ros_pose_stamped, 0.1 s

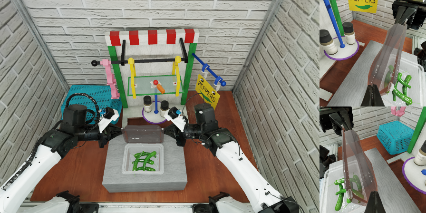R 255 -80 281, 26 87 -42, 94 -33 -12, 0. L 249 94 285, 32 -84 -44, -91 -41 12, 0. Camera -115 -57 903, 62 0 -78, 0 -100 1
right_pose: {position: {x: 0.2547, y: -0.0801, z: 0.2808}, orientation: {x: -0.706, y: -0.460, z: -0.410, w: 0.349}}
right_gripper: {position: 0.0000}
left_pose: {position: {x: 0.2486, y: 0.0945, z: 0.2852}, orientation: {x: 0.730, y: -0.434, z: 0.413, w: 0.329}}
left_gripper: {position: 0.0000}

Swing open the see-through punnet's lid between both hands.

right_pose: {position: {x: 0.2613, y: -0.0724, z: 0.2846}, orientation: {x: -0.735, y: -0.402, z: -0.355, w: 0.415}}
left_pose: {position: {x: 0.2528, y: 0.0898, z: 0.2829}, orientation: {x: 0.760, y: -0.373, z: 0.352, w: 0.399}}
